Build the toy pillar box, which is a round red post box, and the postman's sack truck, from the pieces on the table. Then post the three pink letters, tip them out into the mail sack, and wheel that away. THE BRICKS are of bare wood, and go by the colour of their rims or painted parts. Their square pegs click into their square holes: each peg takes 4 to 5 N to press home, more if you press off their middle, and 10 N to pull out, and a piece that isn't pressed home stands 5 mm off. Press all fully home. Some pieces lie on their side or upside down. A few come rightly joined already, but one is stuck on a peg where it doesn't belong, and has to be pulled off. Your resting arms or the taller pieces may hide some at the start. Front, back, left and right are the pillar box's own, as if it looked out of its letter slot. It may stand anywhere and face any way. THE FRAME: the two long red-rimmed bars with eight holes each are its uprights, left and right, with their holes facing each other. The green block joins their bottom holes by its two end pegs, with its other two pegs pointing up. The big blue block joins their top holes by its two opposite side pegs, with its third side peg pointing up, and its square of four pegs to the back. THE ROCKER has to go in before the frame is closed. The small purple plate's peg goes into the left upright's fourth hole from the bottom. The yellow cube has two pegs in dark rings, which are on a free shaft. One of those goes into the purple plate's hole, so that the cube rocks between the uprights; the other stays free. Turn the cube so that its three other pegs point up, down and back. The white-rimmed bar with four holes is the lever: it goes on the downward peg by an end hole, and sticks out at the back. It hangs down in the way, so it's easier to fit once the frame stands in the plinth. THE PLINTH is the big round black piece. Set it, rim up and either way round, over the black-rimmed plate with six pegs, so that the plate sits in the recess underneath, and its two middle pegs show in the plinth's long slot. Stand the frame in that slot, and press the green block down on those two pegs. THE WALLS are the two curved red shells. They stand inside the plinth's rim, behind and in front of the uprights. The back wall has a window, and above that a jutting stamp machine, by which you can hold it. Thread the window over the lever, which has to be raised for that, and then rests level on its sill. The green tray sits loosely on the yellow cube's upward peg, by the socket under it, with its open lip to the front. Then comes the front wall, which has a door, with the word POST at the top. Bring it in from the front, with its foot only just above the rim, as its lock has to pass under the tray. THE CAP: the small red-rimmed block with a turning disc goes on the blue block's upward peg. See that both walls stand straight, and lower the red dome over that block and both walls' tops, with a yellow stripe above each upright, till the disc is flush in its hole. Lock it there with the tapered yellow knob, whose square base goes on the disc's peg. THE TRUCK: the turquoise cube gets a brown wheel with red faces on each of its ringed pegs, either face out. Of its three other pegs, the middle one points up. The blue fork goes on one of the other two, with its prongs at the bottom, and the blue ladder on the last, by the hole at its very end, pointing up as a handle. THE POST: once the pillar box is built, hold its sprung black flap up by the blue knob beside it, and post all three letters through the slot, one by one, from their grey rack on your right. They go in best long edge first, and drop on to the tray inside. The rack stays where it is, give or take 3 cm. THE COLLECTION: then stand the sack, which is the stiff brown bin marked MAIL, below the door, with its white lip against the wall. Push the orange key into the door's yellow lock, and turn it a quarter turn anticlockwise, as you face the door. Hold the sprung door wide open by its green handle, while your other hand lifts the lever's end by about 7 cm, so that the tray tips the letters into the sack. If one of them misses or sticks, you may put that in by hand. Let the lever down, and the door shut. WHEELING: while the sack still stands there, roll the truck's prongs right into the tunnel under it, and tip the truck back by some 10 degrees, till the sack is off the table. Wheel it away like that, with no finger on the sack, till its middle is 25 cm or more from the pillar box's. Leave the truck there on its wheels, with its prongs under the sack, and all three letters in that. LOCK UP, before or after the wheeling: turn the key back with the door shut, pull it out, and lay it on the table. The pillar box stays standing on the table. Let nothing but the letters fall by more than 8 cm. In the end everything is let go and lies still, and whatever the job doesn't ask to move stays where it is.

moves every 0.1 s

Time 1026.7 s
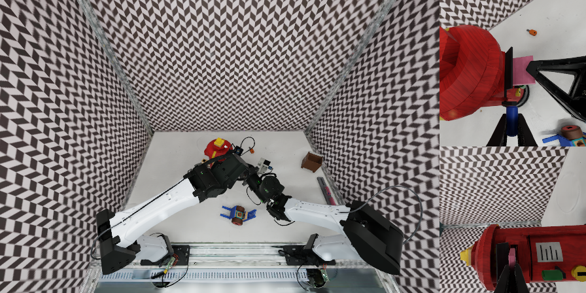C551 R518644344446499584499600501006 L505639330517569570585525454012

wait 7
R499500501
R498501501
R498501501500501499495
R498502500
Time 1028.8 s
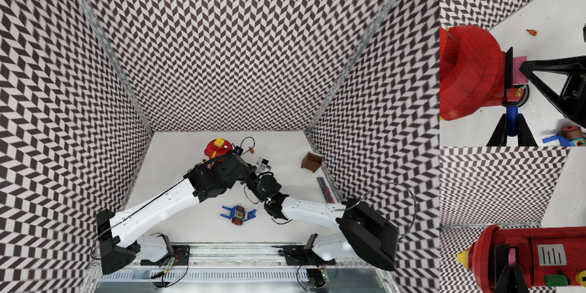C551 R516644345447499584500600501006 L505639330517569570585525454012

R497503501
R498503501
R498502500
R499502500
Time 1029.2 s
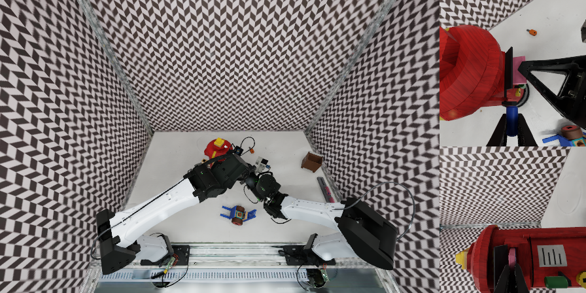C551 R515644345447499584500600501006 L505639330517569570585525454012

R499502500
R499503499
R499503499
R499503499
R499503499
R499503499
R499503499
R499502499
R499502500
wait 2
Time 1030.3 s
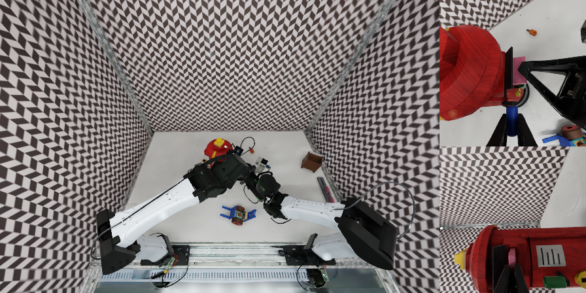C551 R515644345446500584500600501006 L505639330517569570585525454012

hold
R499500501
R498500502500501500495
R496500503
R494500503
R494499503500501501495
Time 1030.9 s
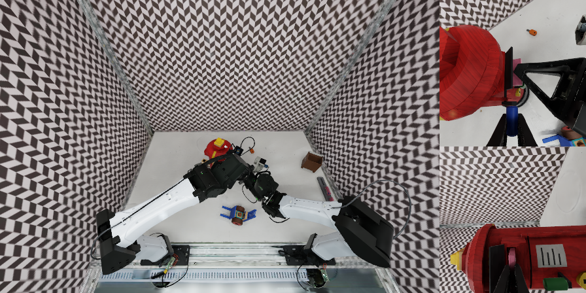C551 R513645346446500584501600500006 L505639330517569570585525454012

R495499504
R496499504
R497499503
R499499502
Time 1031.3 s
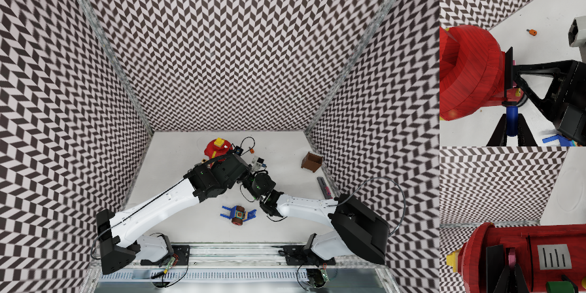C551 R512645346446500584501600500006 L505639330517569570585525454012

R501499502
R502499502
R502499501
R502499501
R502499502
R502499502
R502499502
R502499501
R502499501
R502499501
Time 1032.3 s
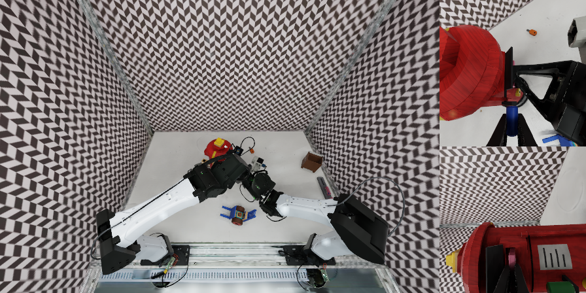C551 R511645346446500584500600500006 L505639330517569570585525454012

R502499501
R502499501
R501499501
R501499501501501501514
R502499501501500501507
